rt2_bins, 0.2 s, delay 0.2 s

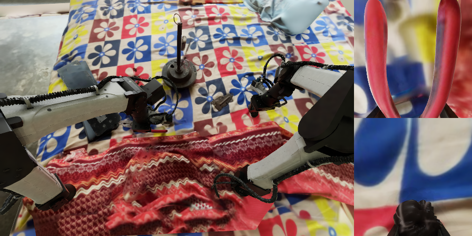R 317 -467 19, -1 2 -100, 11 -99 -2, 36. L 249 45 33, -3 3 -100, -100 4 3, 56. Camera 60 -72 577, 37 -3 -93, -4 -100 2

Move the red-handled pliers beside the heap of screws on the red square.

0 128 128 128 128 128 128 177 128 129 128 128 129 129 147
